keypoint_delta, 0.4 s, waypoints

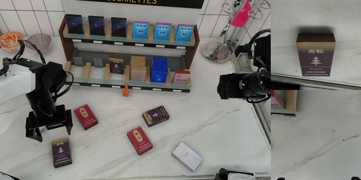R 318 522 399, -1 86 50, 100 -1 3, 68. L -221 648 295, 7 97 -23, 95 0 30, 82. Camera 742, 4 80 59, 100 -5 0

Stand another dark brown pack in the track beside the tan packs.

R501501500495500499504500499 L505549511504501509496503507
